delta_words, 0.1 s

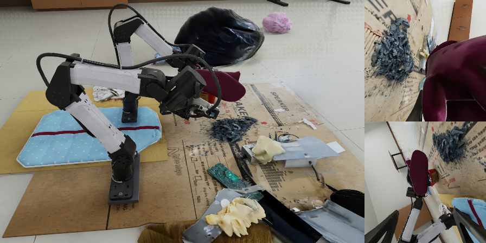R 42 422 814, 38 37 85, -40 89 -21, 91. L 141 527 1063, 69 42 -58, 29 -91 -30, 10. Camera 687, 0 54 84, 100 0 0

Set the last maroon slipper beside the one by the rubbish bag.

R left 1 down 1 tipaway 0 open 1 L right 2 up 1 away 3 tipaway 1 close 10
